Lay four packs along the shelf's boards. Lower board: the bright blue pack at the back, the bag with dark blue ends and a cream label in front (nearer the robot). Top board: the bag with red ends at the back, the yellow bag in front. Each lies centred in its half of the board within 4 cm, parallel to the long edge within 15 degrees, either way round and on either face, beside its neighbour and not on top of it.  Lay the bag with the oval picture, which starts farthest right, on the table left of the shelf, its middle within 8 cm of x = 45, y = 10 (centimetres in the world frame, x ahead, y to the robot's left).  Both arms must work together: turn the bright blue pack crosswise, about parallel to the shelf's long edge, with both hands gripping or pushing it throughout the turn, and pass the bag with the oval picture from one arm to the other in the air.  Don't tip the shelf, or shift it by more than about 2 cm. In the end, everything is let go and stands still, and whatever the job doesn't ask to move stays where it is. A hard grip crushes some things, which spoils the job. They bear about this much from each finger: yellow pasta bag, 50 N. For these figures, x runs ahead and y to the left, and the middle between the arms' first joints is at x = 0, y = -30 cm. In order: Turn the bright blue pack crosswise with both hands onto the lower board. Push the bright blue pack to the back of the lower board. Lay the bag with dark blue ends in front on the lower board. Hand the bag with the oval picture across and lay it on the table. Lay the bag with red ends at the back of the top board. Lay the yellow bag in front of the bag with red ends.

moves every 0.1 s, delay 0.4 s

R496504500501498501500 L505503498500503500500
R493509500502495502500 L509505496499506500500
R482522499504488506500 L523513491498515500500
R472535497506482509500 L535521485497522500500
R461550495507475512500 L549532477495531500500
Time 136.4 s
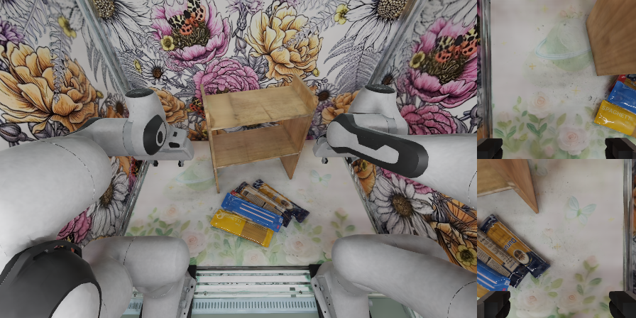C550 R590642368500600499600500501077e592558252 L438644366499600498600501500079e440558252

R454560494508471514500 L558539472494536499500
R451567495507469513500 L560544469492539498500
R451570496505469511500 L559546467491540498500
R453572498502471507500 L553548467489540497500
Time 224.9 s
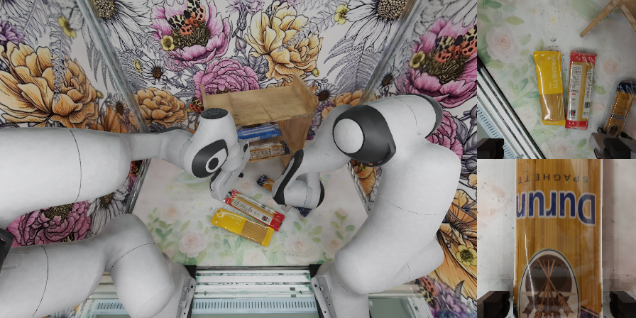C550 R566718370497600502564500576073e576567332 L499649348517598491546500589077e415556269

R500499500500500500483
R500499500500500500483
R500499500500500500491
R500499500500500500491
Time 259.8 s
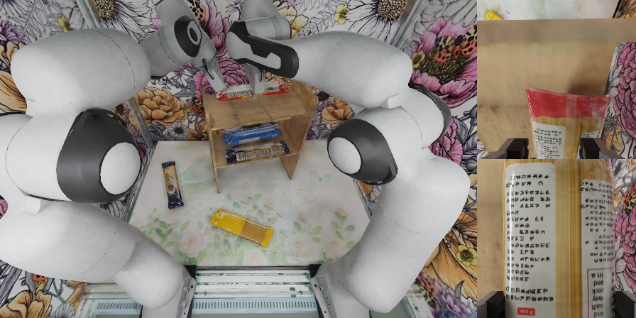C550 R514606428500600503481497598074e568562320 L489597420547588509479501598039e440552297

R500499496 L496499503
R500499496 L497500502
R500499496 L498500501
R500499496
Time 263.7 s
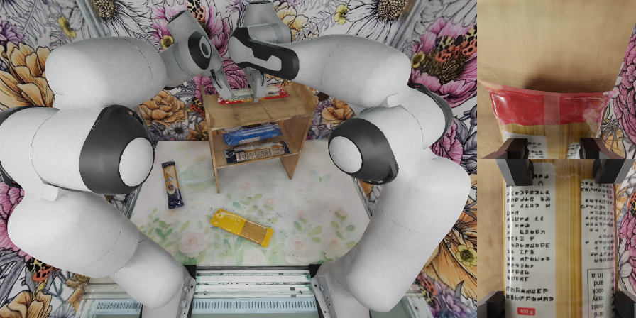C550 R515611428499600501479499598074e569562320 L494607425548587511477500597039e443553302

R498497499 L499499495
R498497499 L498499496
R499498499 L498499497
R499498499 L498499498
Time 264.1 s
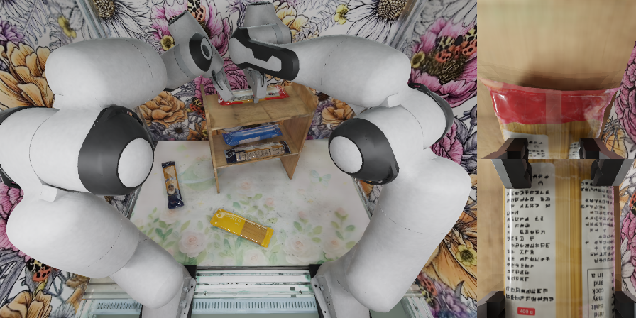C550 R515612428499600501479499598074e569562320 L495608424548587512478499597039e443553301

R499498499 L498499498
R499498499 L498500498
R499498499 L498500498
R499498500 L497500498
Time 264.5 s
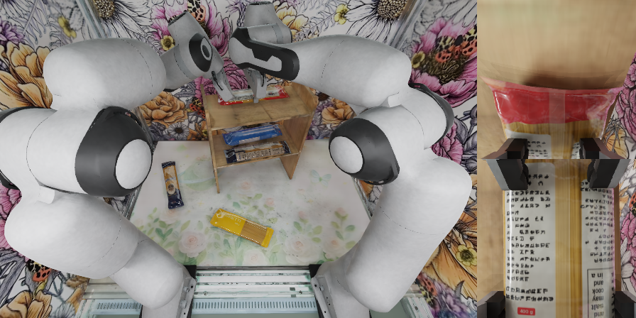C550 R515611428498600501479499598074e569562319 L495608423548587512478499597039e443553301

R499498500 L497500498
R499499499 L498500498
L498500498
L498500498
L498500498
R499498499500500500514 L498500498
R499498499500500500505 L498500498
R500499500500500500505 L498500498
L499500498
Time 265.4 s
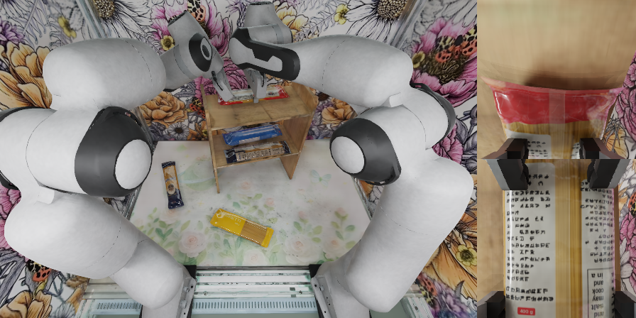C550 R515611428498600501479498598074e569562319 L495608423548587512478499597039e443553301

hold
hold
hold
R501500501502500500500
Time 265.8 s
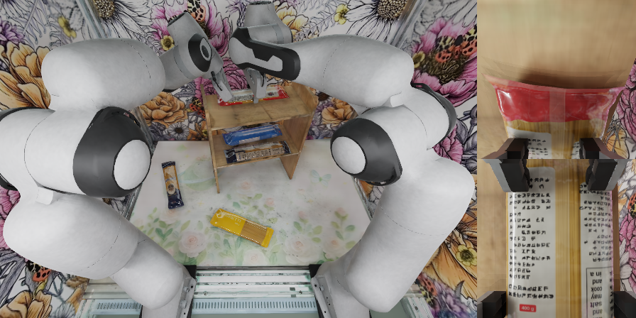C550 R514611427498600502478498598079e569562319 L494608423549587512478500597039e442553300

R501498500504500500500
R501497500507500501500
R501495499510500501500
R502494497511500501500
R502493496512500501500
R502493495512501501500 L500502500
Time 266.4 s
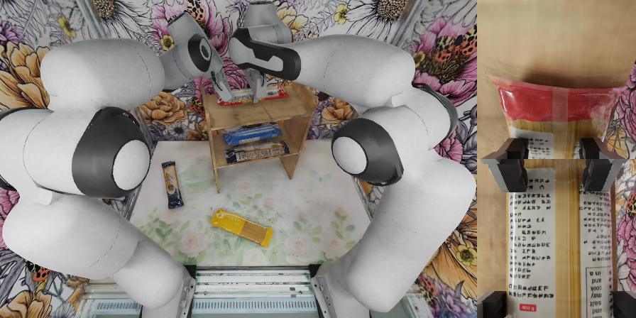C550 R514611428497600503478497598079e569562319 L494608423549587512478500597039e442553300

R502493495512501500500 L500503501
R502492494512502500500 L499503501
R502493494511503500500
R502491493509503500500 L500498503
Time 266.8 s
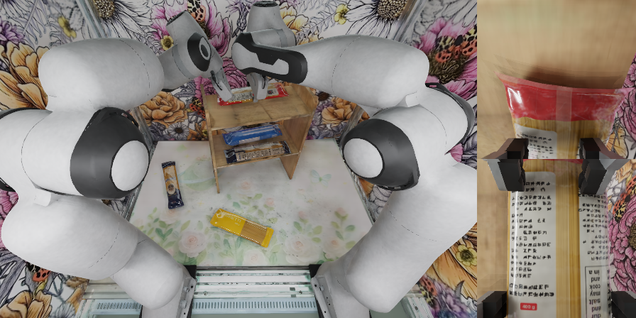C550 R514610428493599512478487597079e572559315 L494607423549586512478499597039e442553300

R502489494508503499500 L500497503
R500500500500500500500 L500500500
R500500500500500500500
R499506501
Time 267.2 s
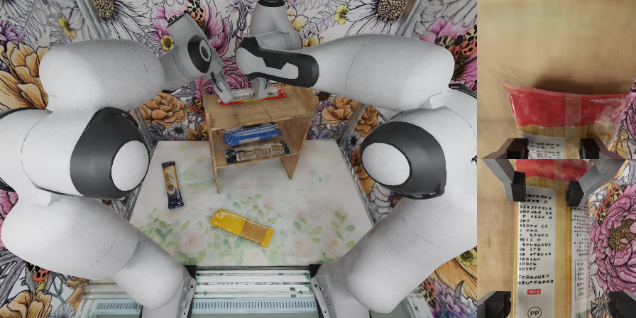C550 R514604428490596526478473594076e576556309 L494608422549587511478500597039e442553300

R499508502
R499508502
R499512502 L500498502
R499516501498501498500 L500496504
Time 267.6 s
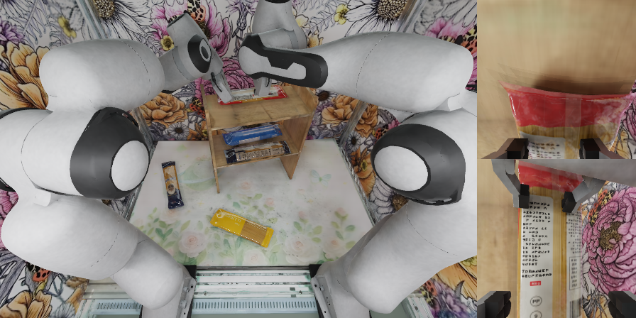C550 R515599427488595530478468592076e579555307 L494608422549587511478500597039e442553300

R500523501497501497500 L500496504
R500529501496502496500 L500496504
R499529501496502496500 L500496504
R498526503497503496500 L500496504
R497512504500503497500 L498492503500500500517
R497499505503503498500 L495488502500500500517
R497488505505503498500 L490480501500500500510
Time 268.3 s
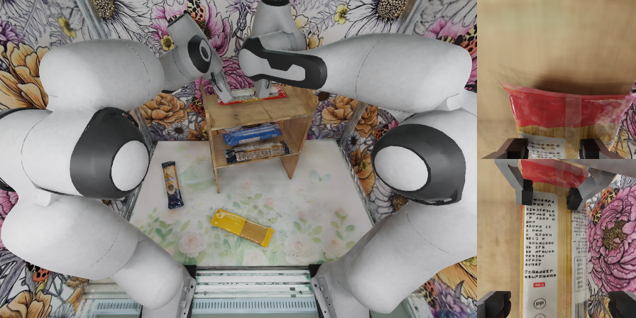C550 R515602427489595528478470593076e579555307 L494608422549587511478500597039e442553300

R497479504506503498500 L485473498
R498480502505503498500 L485474497
R498485501503503498500 L486477496
R498496495502504497500 L485484493499500502523
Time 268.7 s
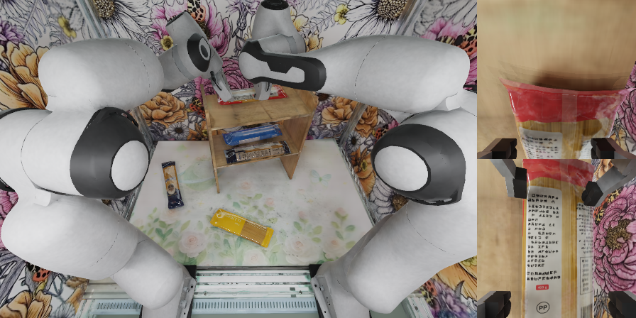C550 R515603427489595529478469593076e579555306 L494607423549586512478500597057e442553300

R499505490500505497500 L484490491499500503523
R499514474500508496500 L473489481499501504514
R500520458499510496500 L463486472499501504500
R502525439499513496500 L449486458500503504500
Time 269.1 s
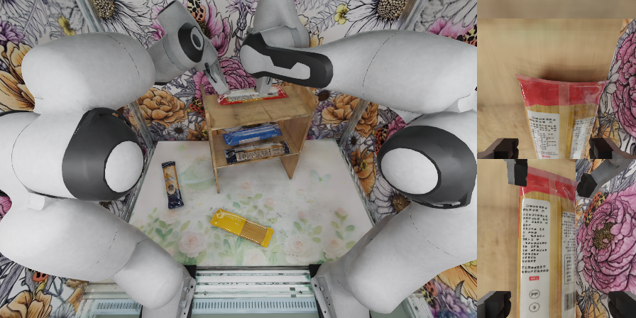C550 R515595427488593534478464591076e580554305 L491600422551585512478500598059e440552298

R504527426500514497500 L440489447501504505500
R506530419500514497500 L436503439502507506500
R508532417501514498500 L436515436503509508500
R509537419501514498500 L442533437503513510500
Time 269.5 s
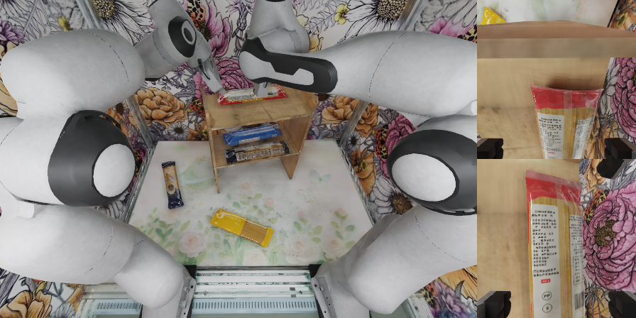C550 R514596421491593535483464592076e583553301 L485596419550586510479500598078e437552294

R509541422501514498500 L448546440504516512500
R508547428501512498500 L454556444504519513500
R506551433501511498500 L457561447504521515500
R505558440500510498500 L459562450505524516500
